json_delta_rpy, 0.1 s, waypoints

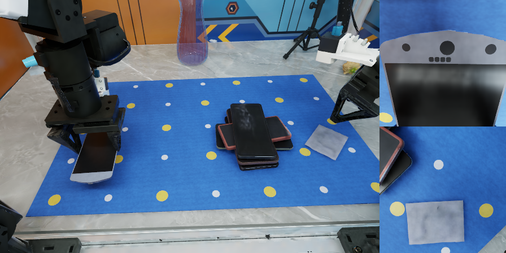R 230 -279 107, 25 20 -95, 70 -72 3, 94. L 179 197 71, -7 2 -100, 7 -100 -2, 69. Camera -108 26 392, 72 0 -70, -3 -100 -3

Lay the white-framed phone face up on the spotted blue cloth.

{"right": {"position": {"x": -9.2, "y": 3.5, "z": 2.6}, "rotation": {"roll": 0.3, "pitch": 2.4, "yaw": 1.5}}, "left": {"position": {"x": 8.7, "y": -1.1, "z": -12.0}, "rotation": {"roll": -0.7, "pitch": -3.0, "yaw": 1.2}, "grip": 0.63}}
